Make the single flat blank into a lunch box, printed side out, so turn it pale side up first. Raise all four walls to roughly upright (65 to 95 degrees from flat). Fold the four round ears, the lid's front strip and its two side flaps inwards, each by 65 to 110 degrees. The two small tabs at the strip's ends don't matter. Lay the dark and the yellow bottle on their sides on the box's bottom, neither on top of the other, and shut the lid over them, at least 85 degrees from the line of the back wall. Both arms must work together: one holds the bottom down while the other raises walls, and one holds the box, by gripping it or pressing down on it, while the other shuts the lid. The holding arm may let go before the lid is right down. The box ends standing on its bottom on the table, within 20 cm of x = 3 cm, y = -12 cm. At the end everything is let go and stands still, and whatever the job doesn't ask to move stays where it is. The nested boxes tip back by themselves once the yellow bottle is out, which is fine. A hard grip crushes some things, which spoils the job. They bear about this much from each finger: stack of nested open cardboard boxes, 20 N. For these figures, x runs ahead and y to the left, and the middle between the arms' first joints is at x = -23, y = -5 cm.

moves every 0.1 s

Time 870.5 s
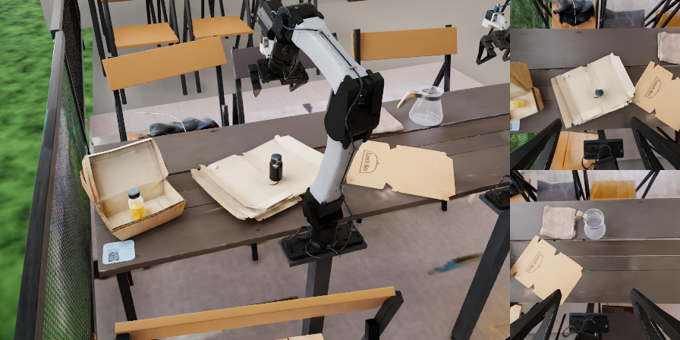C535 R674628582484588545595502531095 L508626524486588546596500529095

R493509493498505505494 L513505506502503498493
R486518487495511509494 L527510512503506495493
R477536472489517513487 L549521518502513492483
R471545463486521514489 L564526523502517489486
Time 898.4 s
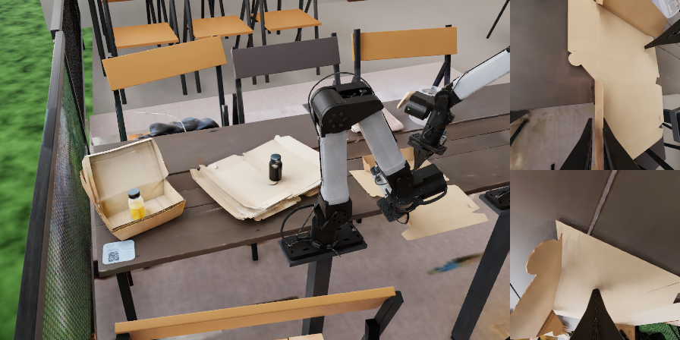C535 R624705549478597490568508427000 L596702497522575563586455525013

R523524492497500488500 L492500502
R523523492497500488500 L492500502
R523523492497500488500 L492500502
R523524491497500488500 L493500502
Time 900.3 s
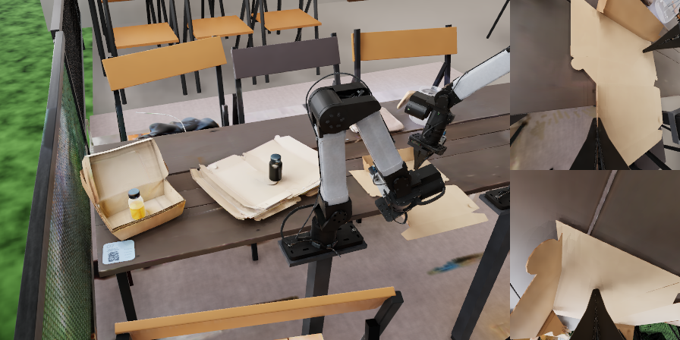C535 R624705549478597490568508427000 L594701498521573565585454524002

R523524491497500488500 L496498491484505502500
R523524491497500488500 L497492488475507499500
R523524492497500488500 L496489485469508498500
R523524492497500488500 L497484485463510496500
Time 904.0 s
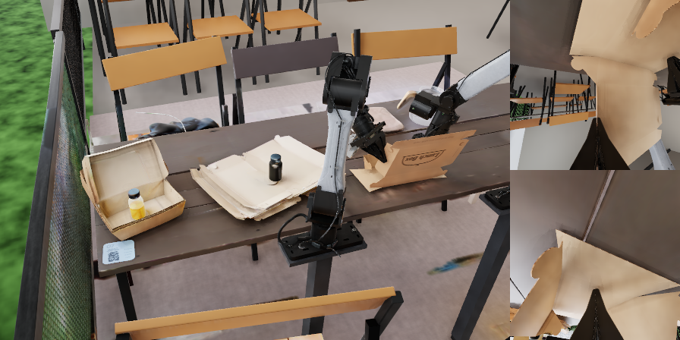C535 R627705549474596490569511428000 L589678519555572456570490571002

R537508495498499493500 L528504508503499498500
R536508494498499492500 L527505511505500497500
R534508494498499492500 L526505512506500497500
R528508494498500492500 L520505512508501497500
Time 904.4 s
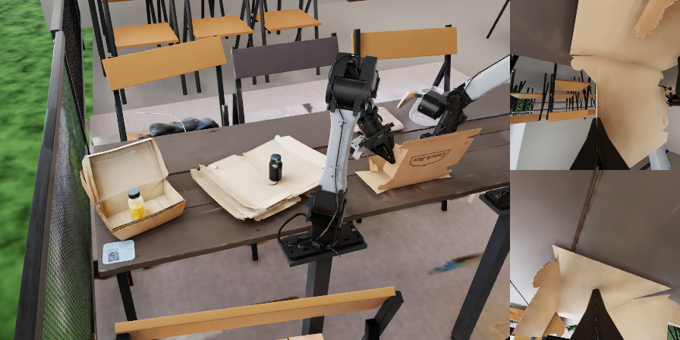C535 R632705549473596491569512428000 L594678517554570453570494571002

R524508495498501491500 L515505512509501497500
R520508495498501491500 L511506514509501497500
R519508495498501492500 L510506514509501497500
R519508495498501492500 L510506514509501497500
R519508495498501492500 L510506514509501497500
R519508495498501492500 L510506514509501497500
R519508495498501492500 L510506514509501497500
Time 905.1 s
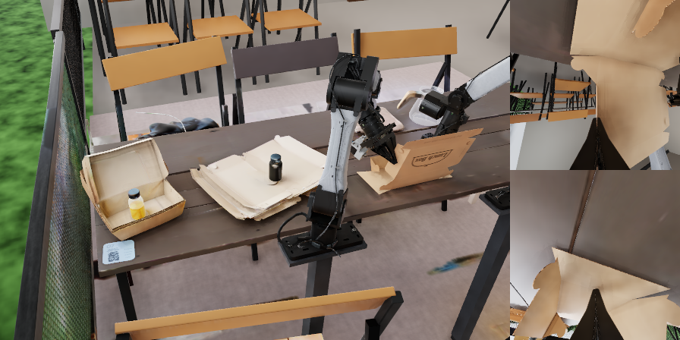C535 R633705549473596491569512428000 L595678517553570453570494571002

R519508495498501492500 L510506514509501497500
R519508495498500492500 L509505515509500497500
R518508495498500492500 L508505515509500497500
R518508495498500492500 L506505516509500497500
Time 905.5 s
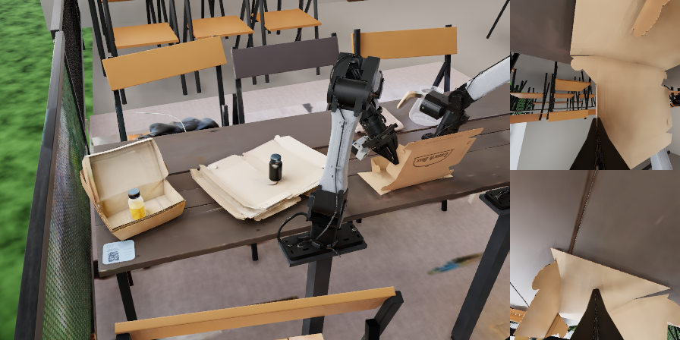C535 R633705549473596491568512428000 L596678516553570453571494570002

R517507495498500492500 L505505515508500497500
R517508494498500492500 L505505515508500497500
R517508494498500492500 L505504514508500497500
R516507494498500492500 L505504513508500497500
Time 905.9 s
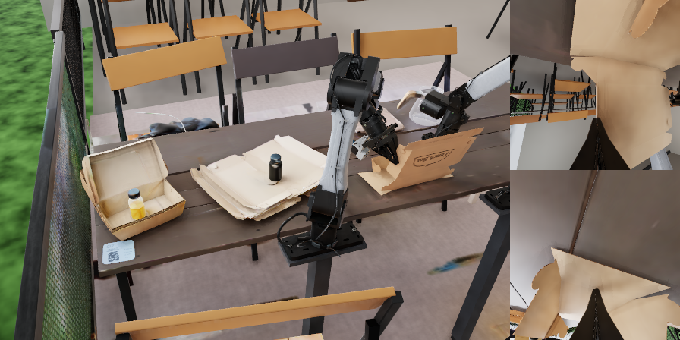C535 R634705550475596492568512428000 L596678517553571454571493571002

R516508493497500493500 L504504512507500497500
R515507493497500493500 L504503510506500498500
R513507492496500494500 L503502508505500498500
R512507491496500494500 L503501505503500498500
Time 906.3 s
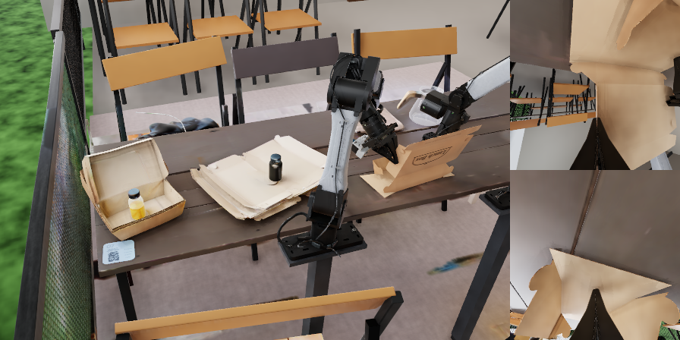C535 R635705550476597493568511428000 L597679519553573457570490570002

R512507491496499495500 L503500504502500497500
R512507490496499495500 L503500503502500497500
R515510488495500493500 L500499501501500500500
R519513486494500491500 L498498500499499502500
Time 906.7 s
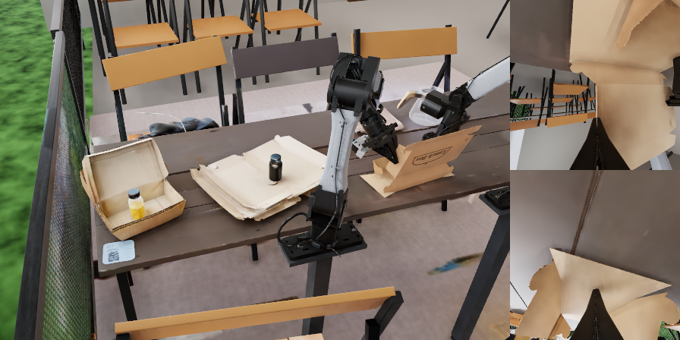C535 R635705550476597493568511428000 L597679519554573457570490570002

R522516484493500490500 L501498496500499502500
R525518481492500488500 L504499492502499501500
R522516483493500490500 L505499488
R518513485494499491500 L505498485501500501500
R518513485494499491500 L504497488
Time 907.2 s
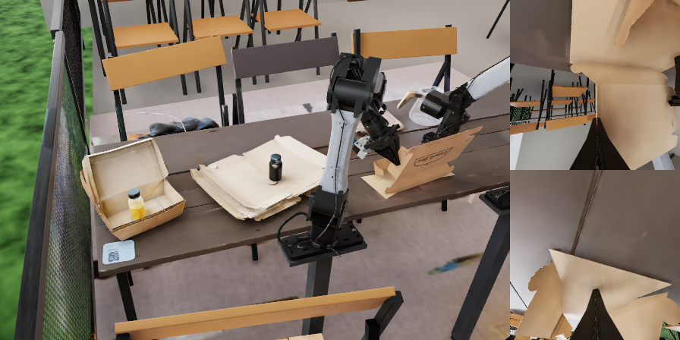C535 R635705550477597493568511428000 L598680518553574459570488570002

R518513485494500491500 L502497490
R518513486494500492500 L501497490
R518513486494500492500 L500497491
R518513486494500492500 L500497491
R518513485494499492500 L500497491
R518514485493499492500 L500497491
R518513485493499492500 L500497491
R518513485494499492500 L500497491
R506502495497500497500 L500499499498497501500
R494491504501501503500 L499501506499494502500
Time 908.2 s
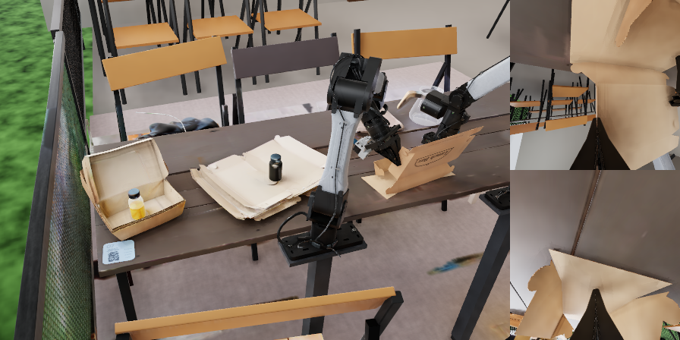C535 R635705551477597493568511428000 L598680518553574459570489571002

R492489499500500502500 L499500505499495502500
R490488493499498501500 L499500504499496502500
R481491491498486501500 L496499493496499503500
R471493491497475502500 L492498482492500505500
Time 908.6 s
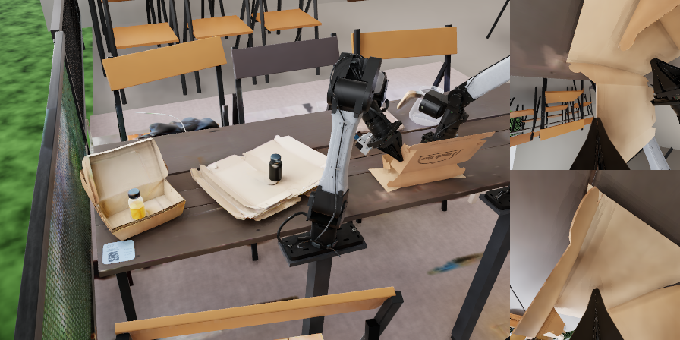C535 R633704549478597491572510432000 L601680523558575467568479570002

R475499498498480502500 L489498478489500506500
R484506500499488502500 L488498477488500506500
R496508498499495501500 L488498477488499507500
R498509498499497501500 L488498477488499507500
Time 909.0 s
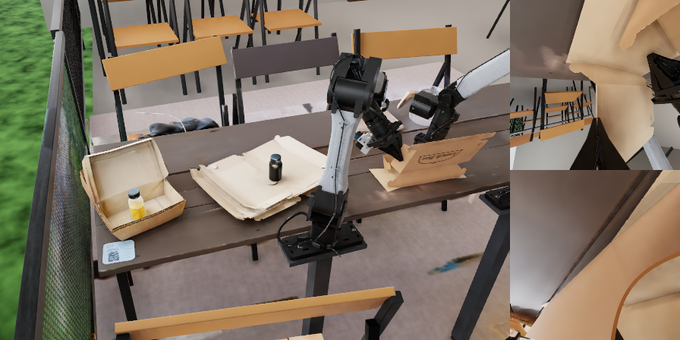C535 R629705549479597488580510440000 L601680523558575468568478570002

R503510496498498499500 L488498477488499507500
R508512495498499497500 L488498477488500507500
R514516492497499493500 L488498477488499506500
R519519490497499491500 L488498478489499506500
R525523487495499488500 L490497475489499506500
R531526484494499485500 L491495472489499507500
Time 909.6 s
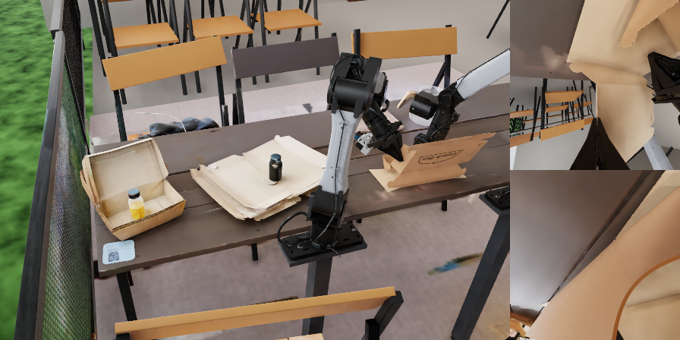C535 R629705549479597488580510441000 L601680523558575467568479570001

R531526484494499485500 L493494471488499506500
R530526484494499486500 L494492471487498505500
R527523487495500487500 L494492473488498504500
R523521490496501489500 L494493474488498504500
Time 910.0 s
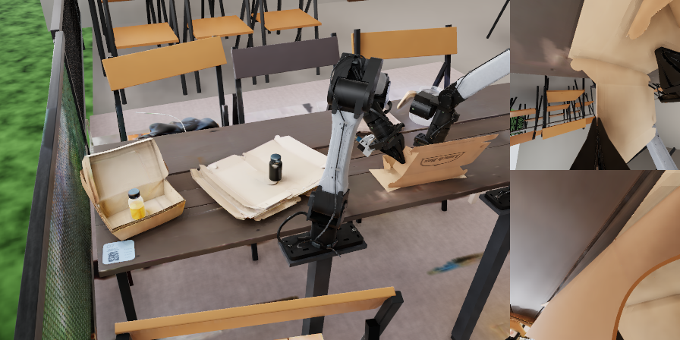C535 R629705549479597488580510441000 L602680520557575466569480569002

R523521490496501489500 L493494476488498504500
R524522489495501489500 L491495478488498505500
R524522488495500489500 L491494479488498505500
R524522488495500489500 L491494479488498505500
R524522488495500488500 L491494479488498505500
R524522488495500488500 L491494479488498505500
R524522488495500489500 L491494479488498505500
R524522488495500489500 L491495479488498505500
R524522488495500488500 L491495479488498505500
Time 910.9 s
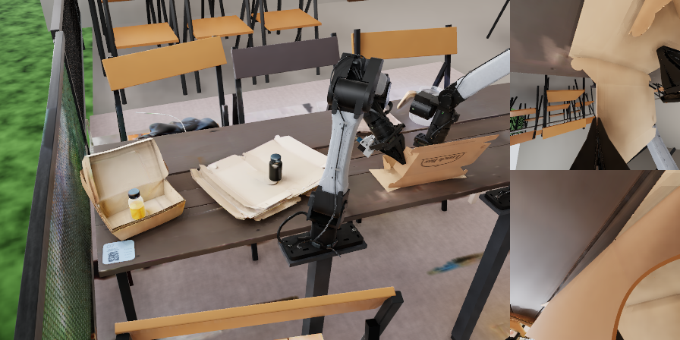C535 R629705549479597488580510441000 L602680520557575465569480570002

R524522488495500489500 L491495479488498504500
R524522488495500489500 L491495480489498504500
R524522488495500488500 L491495481490499505500
R524522489496500488500 L491496482490499505500
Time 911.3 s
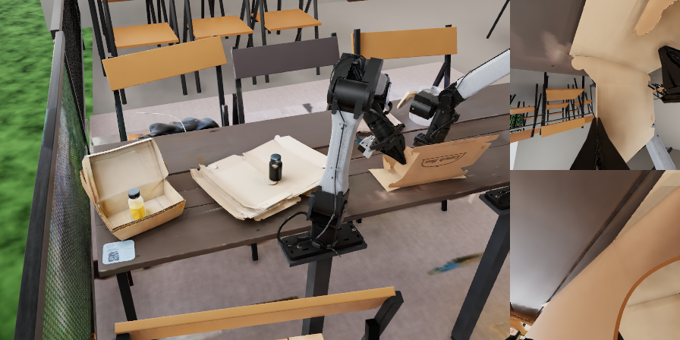C535 R628705549478597488580510441000 L602680519557574465568481571002

R525522489496500488500 L491496482491499504500
R525522489496500488500 L491496482491499504500
R524522489496500488500 L496500495498501502500
R525522488495500488500 L502504508505503500500
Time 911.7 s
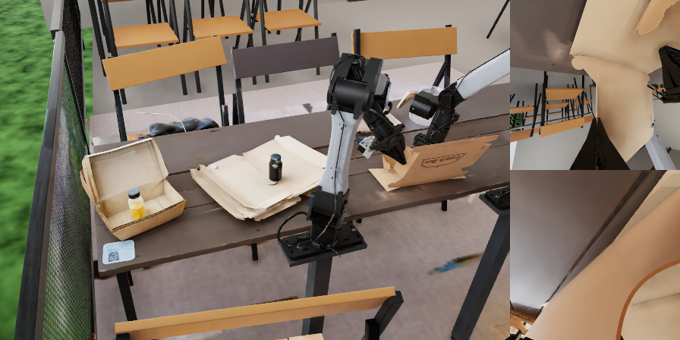C535 R628705548478597487580511441000 L602680519557574465568481571002

R512507495498500494500 L501504506504503500500
R499492500500500500500 L500503504502503500500
R502488502 L500502503
R506483503 L500501501501502500500
R513486505501508500500 L501502505503502500500
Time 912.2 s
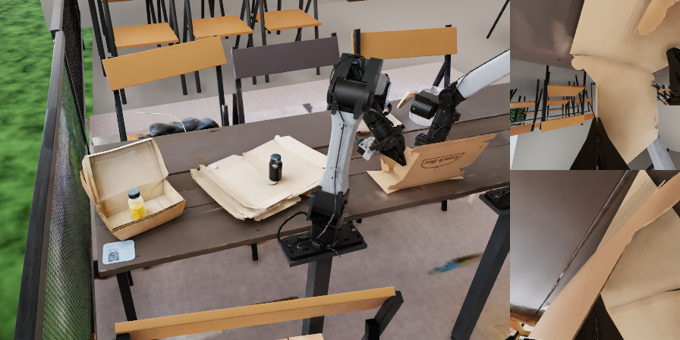C535 R630704548479597486580509440000 L601679516556573461568486572002

R518490508502515502500 L502503509506502499500
R524495506502517501500 L503504512507502499500
R528500503500516500500 L503504513508503499500
R516499504501510500500 L504505513508503498500
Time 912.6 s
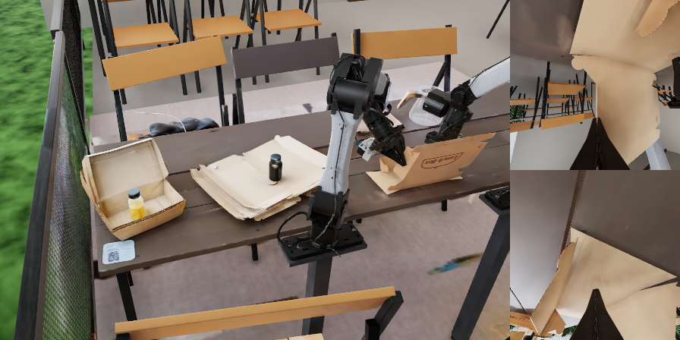C535 R638703548478597489570508429000 L601679516556572460567488573002

R506497505502506501500 L504505514509503498500
R499496505502503502500 L504505514509503498500
R498497505502502502500 L503505513508503498500
R498496504 L503504511507502499500
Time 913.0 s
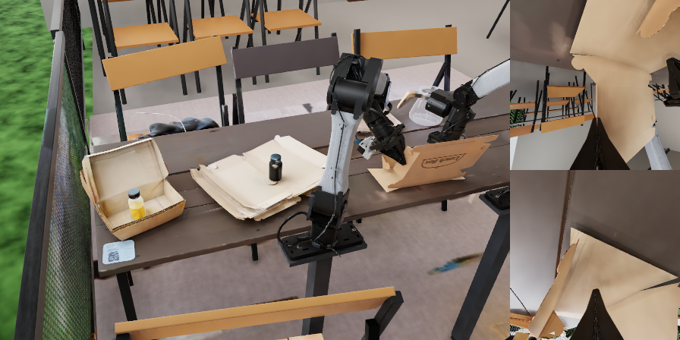C535 R639703548477597490568508427000 L602679518557574463568484572002

R499496504 L502504507504502499500
R499497504 L501504504
R500498503 L500503501
L499502500
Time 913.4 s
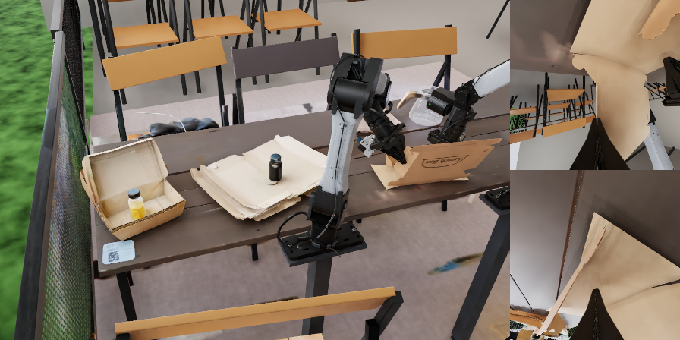C535 R638702549476597492567510426000 L602679519557574465569480569002

L499501499
hold
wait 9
R501505501501503500500
R503510502501507501500
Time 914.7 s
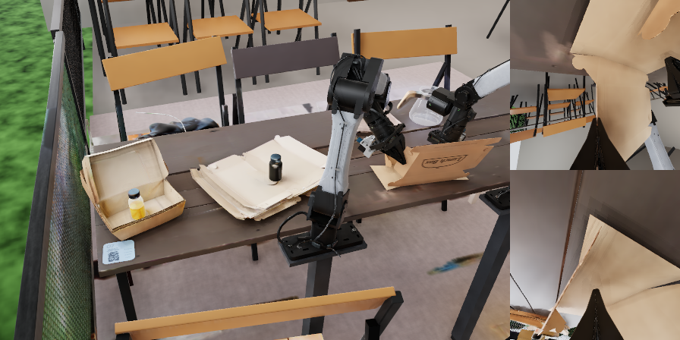C535 R639703549476597492566510426000 L602680519557574464569481570001

R505513500500506500500
R504513500500504499500
R504510499499502497500
R508511497498501495500
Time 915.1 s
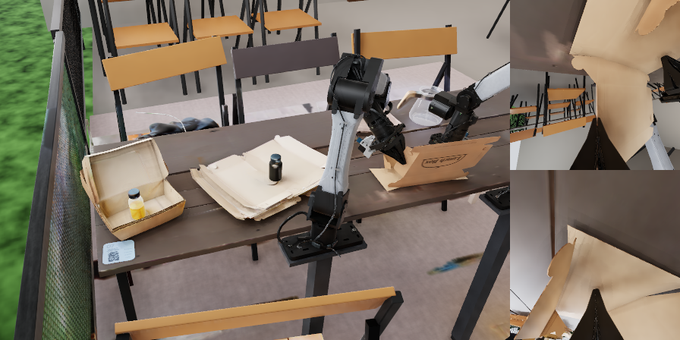C535 R640705548475597492563510423000 L602680519557574464569481570001

R513513493497501492500
R518516490496501490500
R518517489496500490500
R519518487496499489500
R519518488496499489500
R519518488496499489500
R520517488496499489500
R520517488496499489500
R520517488496499489500
R519518488496499489500
R519518488496499489500
R519517488496499489500
R520517488496499489500 L499501501500499502524
R520518488496499489500 L498503501500498503524
